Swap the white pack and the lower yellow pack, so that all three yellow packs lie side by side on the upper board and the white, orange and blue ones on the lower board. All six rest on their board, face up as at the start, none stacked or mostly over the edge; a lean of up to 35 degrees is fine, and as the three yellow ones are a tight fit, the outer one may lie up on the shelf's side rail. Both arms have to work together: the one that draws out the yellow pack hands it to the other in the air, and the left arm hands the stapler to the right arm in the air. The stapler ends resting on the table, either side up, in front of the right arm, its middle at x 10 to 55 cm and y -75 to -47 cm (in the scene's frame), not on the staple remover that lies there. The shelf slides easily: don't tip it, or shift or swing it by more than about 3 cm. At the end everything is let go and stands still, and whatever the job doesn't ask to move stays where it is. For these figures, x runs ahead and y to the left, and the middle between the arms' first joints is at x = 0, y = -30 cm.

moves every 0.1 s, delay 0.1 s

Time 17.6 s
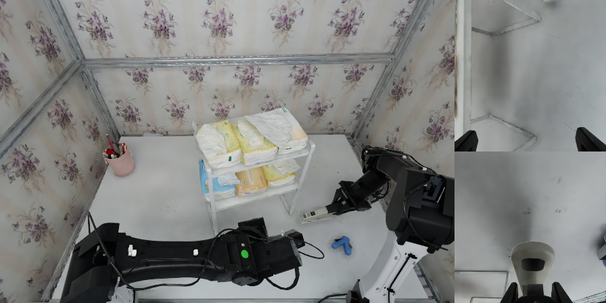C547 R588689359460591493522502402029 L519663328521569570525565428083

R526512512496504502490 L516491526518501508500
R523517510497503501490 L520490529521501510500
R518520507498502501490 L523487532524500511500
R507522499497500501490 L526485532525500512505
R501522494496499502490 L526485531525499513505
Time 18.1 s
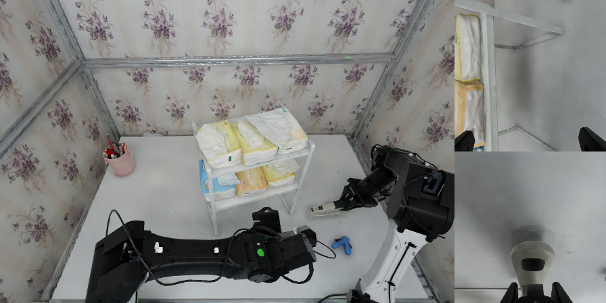C547 R599695366460591495516502401029 L528661336518554582514581444090

R498516492496499502523 L527486528524498513500
R497512490495499502523 L527487525523497512500
R495494486493499503527 L524489520520497511500
R494482482491499503508 L520490515517497510500
R494473480491498503500 L517490512514497508500
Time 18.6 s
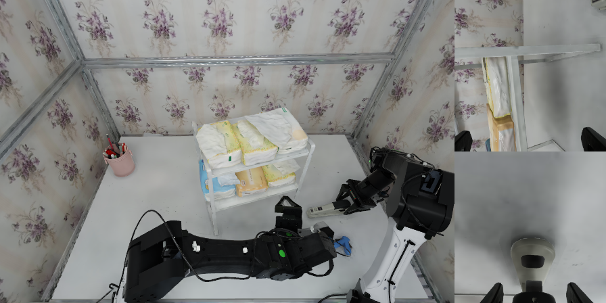C547 R599697366459591495515501401055 L540659344514534593500594466093

R494473481492498502500 L513492509512497506500
R496473485494499501508 L507495506508497504500
R498474490497499500508 L502498503505497502500
R500477493 L501499502504497501500
R500480494499499499500 L501500501503498500500
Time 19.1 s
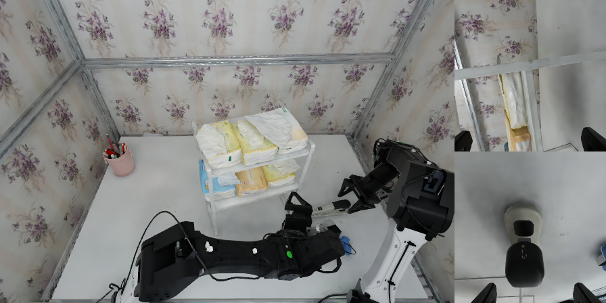C547 R598689365457590491516497401065 L544657346511526596495597475093

R499483493 L500502501502498500500
R500485493 L500503501
R500485494499499499500 L500504500
R500486494 L501503500
R500486494
